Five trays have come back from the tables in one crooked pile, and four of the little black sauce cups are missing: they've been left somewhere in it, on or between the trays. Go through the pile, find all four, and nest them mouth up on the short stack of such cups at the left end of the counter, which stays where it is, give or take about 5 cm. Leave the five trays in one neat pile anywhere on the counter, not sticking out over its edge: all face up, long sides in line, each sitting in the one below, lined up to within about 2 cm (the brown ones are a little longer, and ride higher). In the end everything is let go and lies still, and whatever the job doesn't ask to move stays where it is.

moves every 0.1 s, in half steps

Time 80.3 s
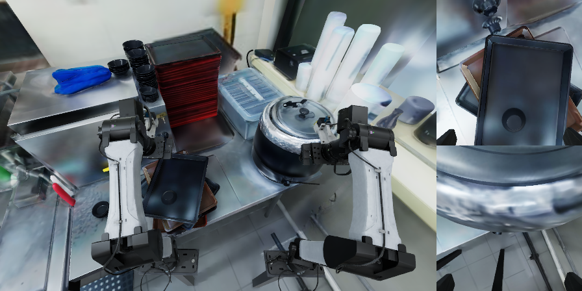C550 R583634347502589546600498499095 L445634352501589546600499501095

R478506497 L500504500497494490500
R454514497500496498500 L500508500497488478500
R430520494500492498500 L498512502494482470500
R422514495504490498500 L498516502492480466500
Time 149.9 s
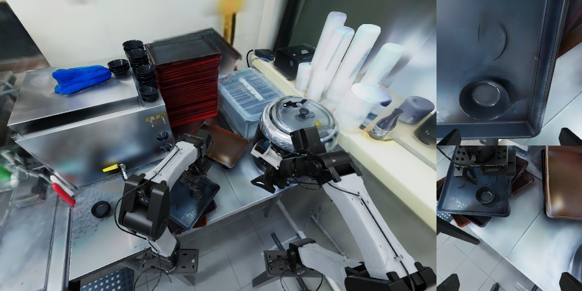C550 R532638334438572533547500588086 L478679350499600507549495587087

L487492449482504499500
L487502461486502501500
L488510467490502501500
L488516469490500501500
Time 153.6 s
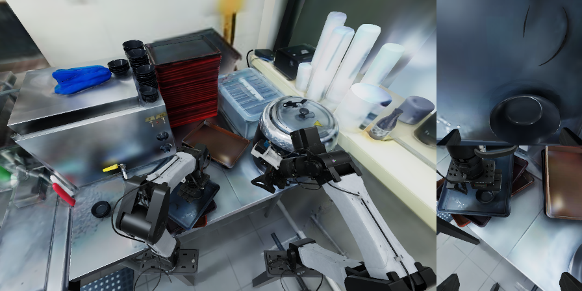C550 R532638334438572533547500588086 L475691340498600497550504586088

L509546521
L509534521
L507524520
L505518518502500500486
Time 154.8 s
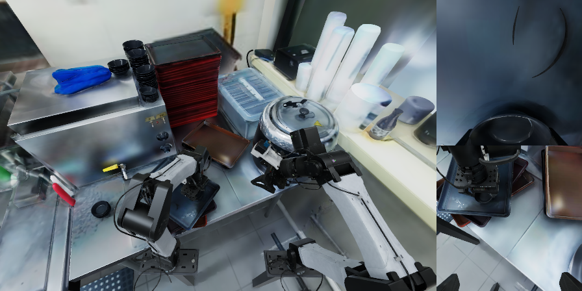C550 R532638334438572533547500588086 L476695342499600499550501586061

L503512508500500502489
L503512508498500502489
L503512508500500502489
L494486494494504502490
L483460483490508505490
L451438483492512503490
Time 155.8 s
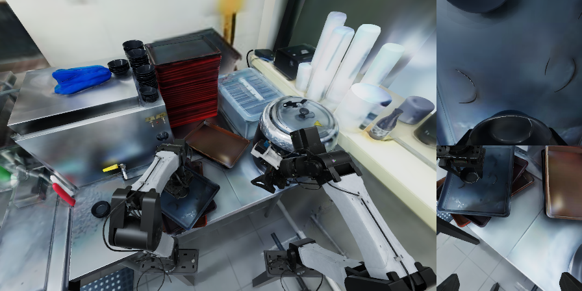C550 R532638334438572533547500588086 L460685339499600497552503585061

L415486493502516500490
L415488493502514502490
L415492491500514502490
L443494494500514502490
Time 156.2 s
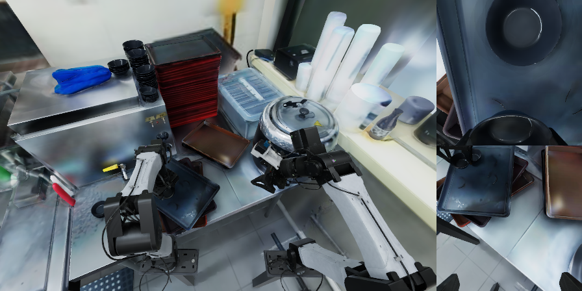C550 R532638334438572533547500588086 L445683337500600498553502585061

L442494496502512502490
L434492498502512502490
L416492499504508502490
L436490504504508502490
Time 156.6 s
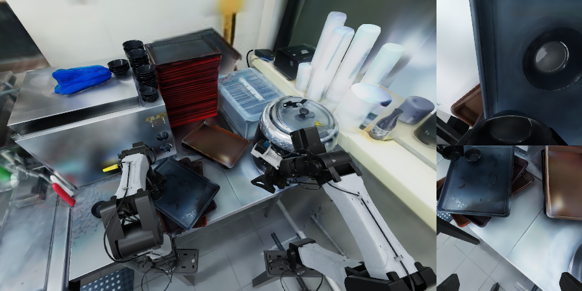C550 R532638334438572533547500588086 L436683335500600498554502584061

L436492508504510504490
L430498508502510504490
L412502506500506502490
L430502508502506504490
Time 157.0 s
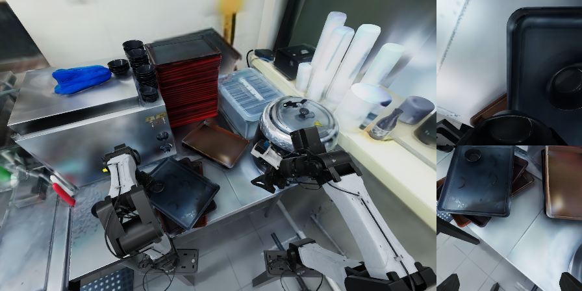C550 R532638334438572533547500588086 L424682333500600498553501585061

L431502510502508504490
L425502511502508504490
L404506510502504504490
L423506511502504504490
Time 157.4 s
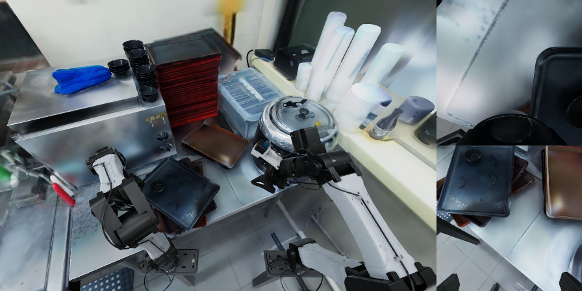C550 R532638334438572533547500588086 L415683331501600498553501585061

L424506509502506504490
L418502507502506506490
L404504504502506504490
L396504499
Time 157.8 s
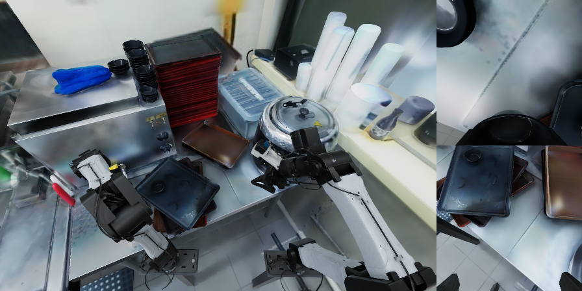C550 R532638334438572533547500588086 L404683330501600498553501585061

L398502499500504502490
L402500498
L406500500500504504490
L418504499
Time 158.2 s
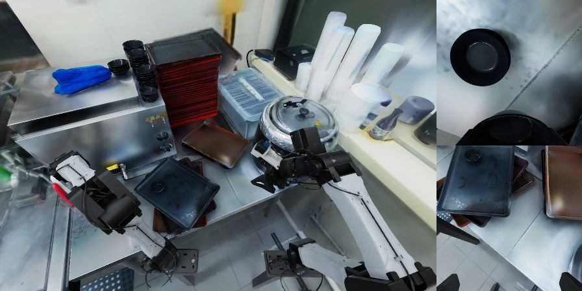C550 R532638334438572533547500588086 L387683328501600499552500586061

L430506500500504502490
L440506502500502502490
L448506503
L462506506
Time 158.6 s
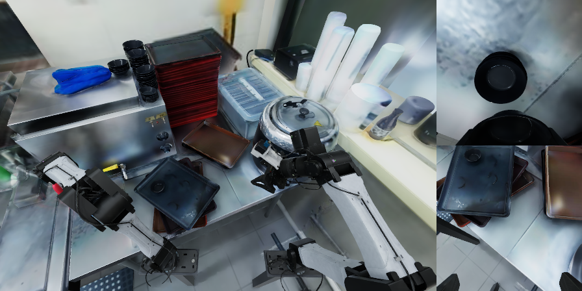C550 R532638334438572533547500588086 L379683327500600500552500586061

L470514508
L476522506498500502490
L476526506
L474528506
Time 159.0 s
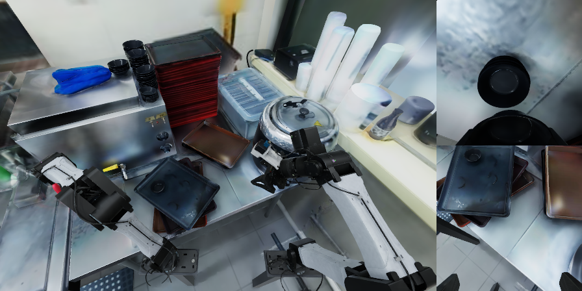C550 R532638334438572533547500588086 L378684327500600499552500586061

L472530506500498502490
L470532506
L472530506
L476524508
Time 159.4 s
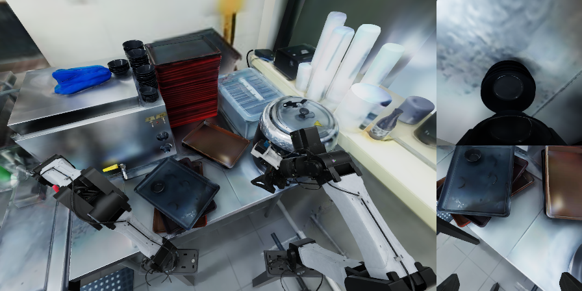C550 R532638334438572533547500588086 L376686326501600499551500586061

L479518509
L481516509
L483516509
L483516509
L483516509
L483516509
L483516509
L483516509
L483516509
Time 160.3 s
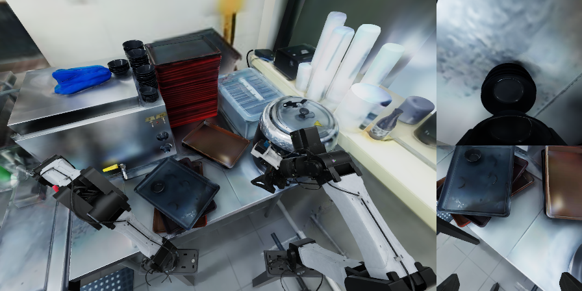C550 R532638334438572533547500588086 L376687327501600499551500586061

L484514507
L486506507
L490498505
L492496503
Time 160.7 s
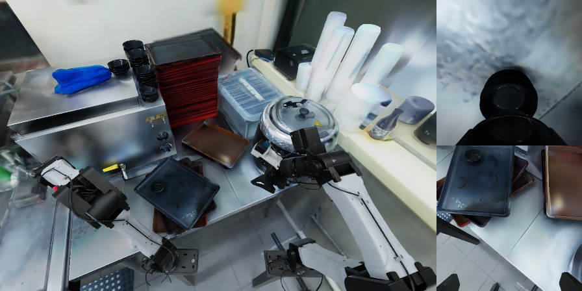C550 R532638334438572533547500588086 L375689327501600499551500586061

L494496502
L494496502
L494496502
L494496502
L494496502
L494496502
L494496502
L494496502
L496496500
hold
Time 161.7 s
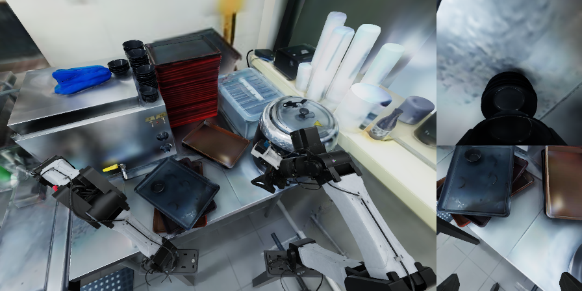C550 R532638334438572533547500588086 L374688328499600500551501586061

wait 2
L502516498498498500490
L502532494
L504542494
L507548492
L506540494
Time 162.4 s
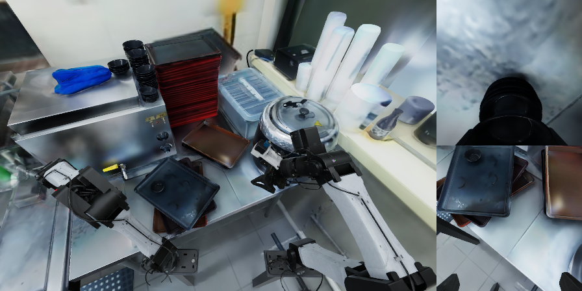C550 R532638334438572533547500588086 L374693327499600499551501586061

L504534496
L504524496500498498509
L506520496
L508516495498498496517
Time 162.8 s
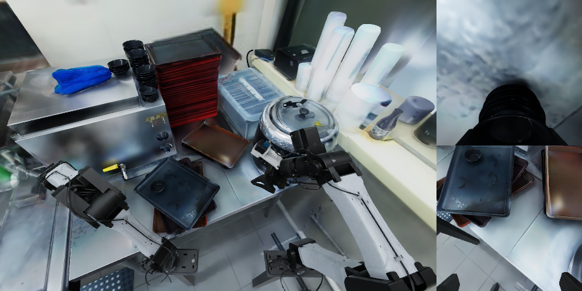C550 R532638334438572533547500588086 L373695327498600500551501586065

L510514495498500496516
L512514495498500496510
L512512493
L512512493
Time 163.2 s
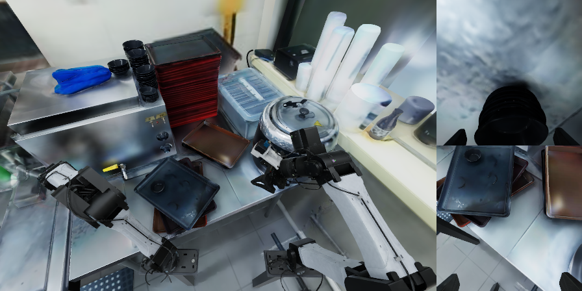C550 R532638334438572533547500588086 L373695328498600500551501586077

L512512493
L512498493498500496510
L512486493498500496510
L512462493498500496506
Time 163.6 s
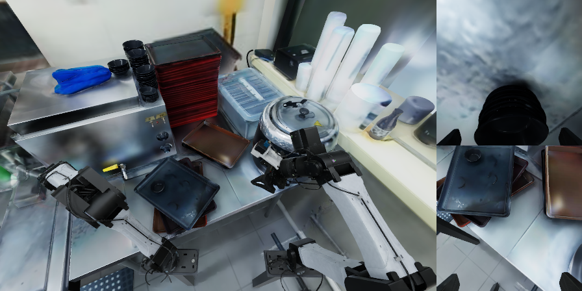C550 R532638334438572533547500588086 L373695327499600499551501586087

L510440495
L532432506498494496500
L563438514498490496500
L571452509498490494500
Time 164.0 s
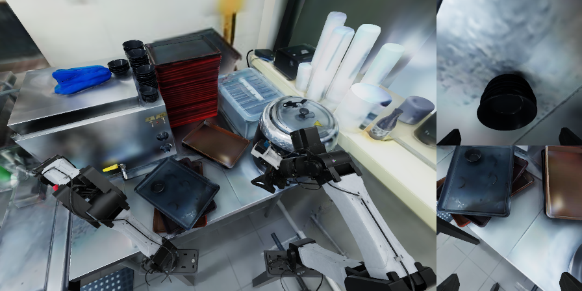C550 R532638334438572533547500588086 L375688329499600499549502587087

L583460519500492498500
L589474520500490498500
L602486524500490496500
L575488519500490498500
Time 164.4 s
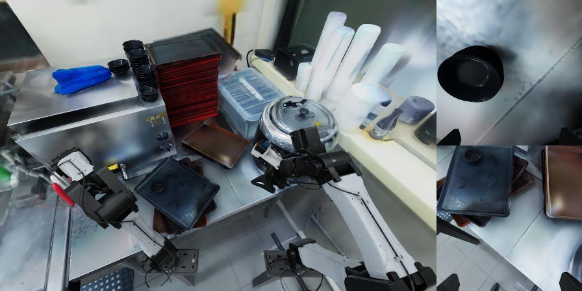C550 R532638334438572533547500588086 L387685334500600498549502587087

L571482519502490500500
L573476519502490500500
L590474522502490500500
L573476519502492500500
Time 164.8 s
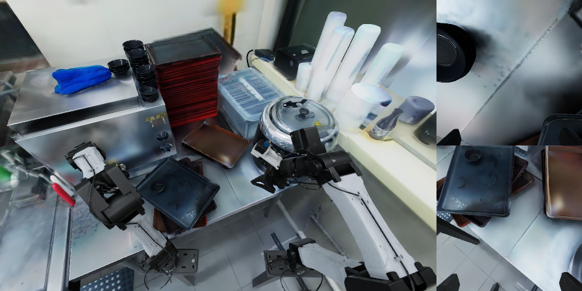C550 R532638334438572533547500588086 L397683339499600499549502587087

L577480515502492498500
L581486513500490496500
L595488516500490496500
L579486513500492498500
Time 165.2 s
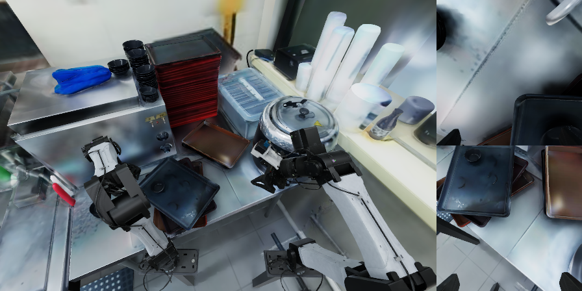C550 R532638334438572533547500588086 L406682343499600499548502588087

L577482511500490498500
L577478511500490496500
L589476512498490496500
L574478505498492496500
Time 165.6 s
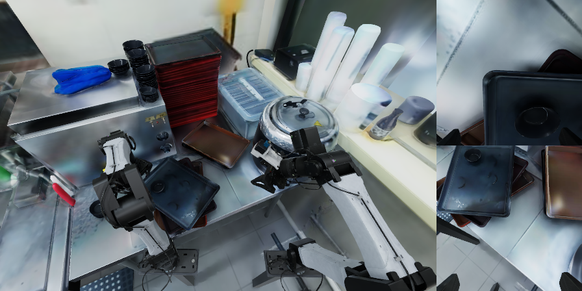C550 R532638334438572533547500588086 L419680348499600498549502587087

L567478510502494498500
L559478512504494500500
L557478518506496500500
L557478518506498500500
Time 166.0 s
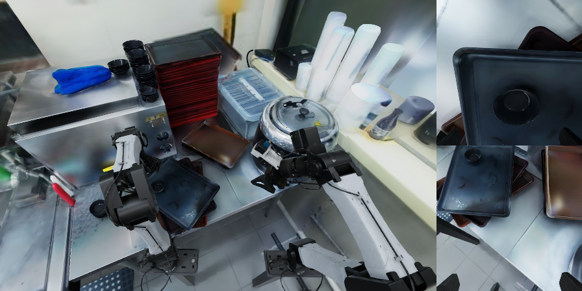C550 R532638334438572533547500588086 L427680352499600498549502587087

L539478512506496500500
L524490502506496500500
L516498497
L516506495502498500500
